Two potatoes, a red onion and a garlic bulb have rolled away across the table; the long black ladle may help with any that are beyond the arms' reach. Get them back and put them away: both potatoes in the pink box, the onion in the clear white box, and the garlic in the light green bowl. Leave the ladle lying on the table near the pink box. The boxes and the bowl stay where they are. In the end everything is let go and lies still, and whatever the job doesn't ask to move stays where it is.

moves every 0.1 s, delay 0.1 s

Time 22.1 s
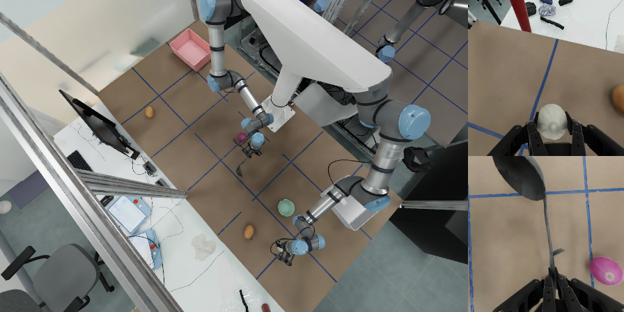C577 R538860348500600500434500576009 L582860177488597478413500549058

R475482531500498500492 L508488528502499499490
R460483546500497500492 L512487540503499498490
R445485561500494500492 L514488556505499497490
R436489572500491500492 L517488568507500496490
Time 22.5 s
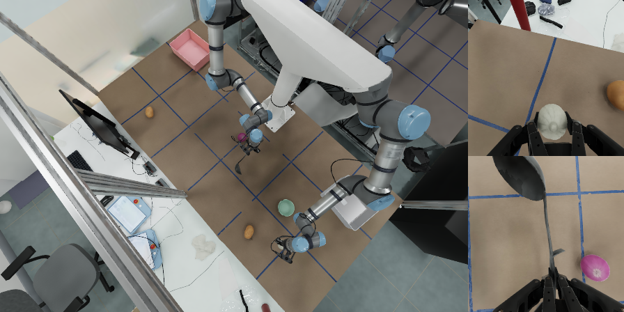C577 R535856353500600500434500575009 L582857181488597479413500549058

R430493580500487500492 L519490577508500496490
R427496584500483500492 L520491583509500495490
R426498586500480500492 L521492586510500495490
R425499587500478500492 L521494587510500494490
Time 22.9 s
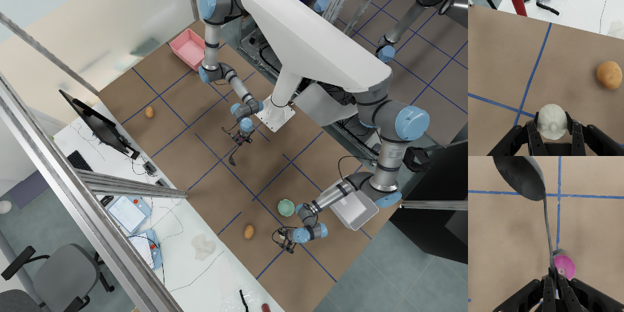C577 R518854372500600500426500568009 L586854200492599485413500549058

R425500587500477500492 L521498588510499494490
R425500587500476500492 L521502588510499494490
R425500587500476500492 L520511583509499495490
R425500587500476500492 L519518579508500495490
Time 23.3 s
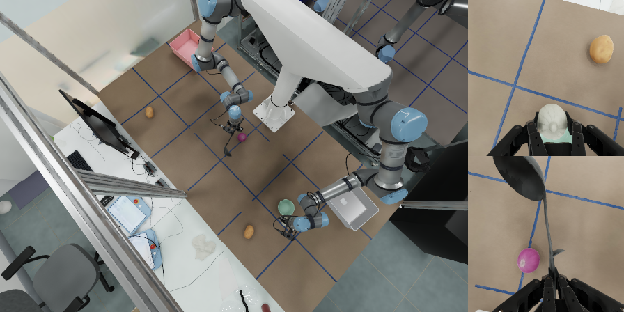C577 R500854393500600500415500552009 L591854221497600494413500549058

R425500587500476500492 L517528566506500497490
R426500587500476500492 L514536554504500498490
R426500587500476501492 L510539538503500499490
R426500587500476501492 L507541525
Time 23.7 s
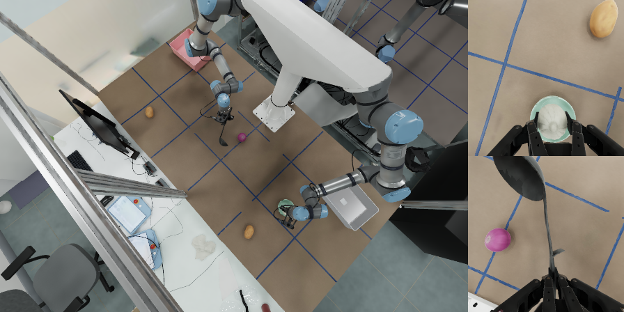C577 R482854414500600500406500534009 L594860238499600499413500549058

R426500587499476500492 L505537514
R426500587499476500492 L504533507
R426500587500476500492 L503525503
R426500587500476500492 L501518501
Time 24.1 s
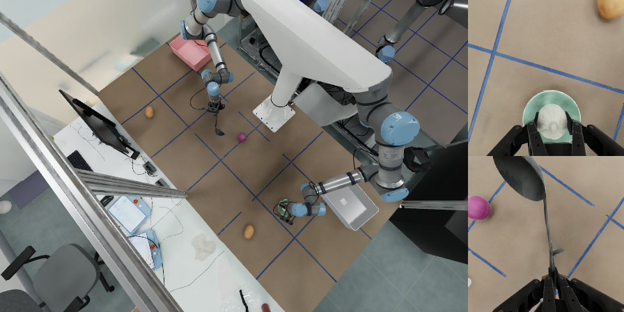C577 R466855432500600500401500517009 L595868243500600500413500549058

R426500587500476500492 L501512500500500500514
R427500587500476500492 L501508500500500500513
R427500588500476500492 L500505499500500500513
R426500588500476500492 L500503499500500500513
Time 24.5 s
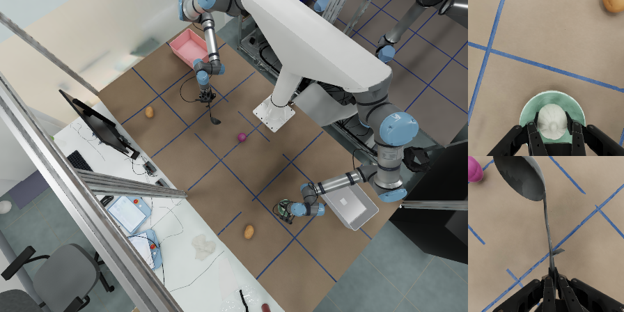C577 R446855454500600500400500494009 L596872243500600500413500549058

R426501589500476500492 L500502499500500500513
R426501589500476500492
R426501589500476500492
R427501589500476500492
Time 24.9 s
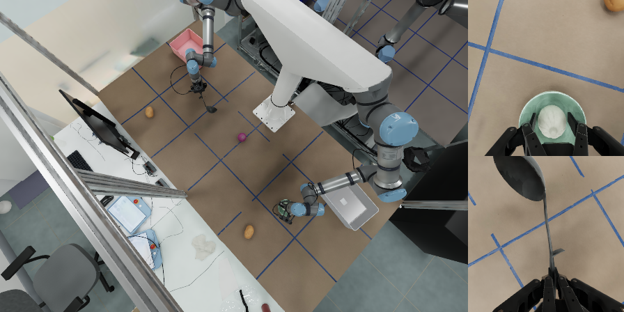C577 R431855472500600500403500476009 L596872243500600500413500549071

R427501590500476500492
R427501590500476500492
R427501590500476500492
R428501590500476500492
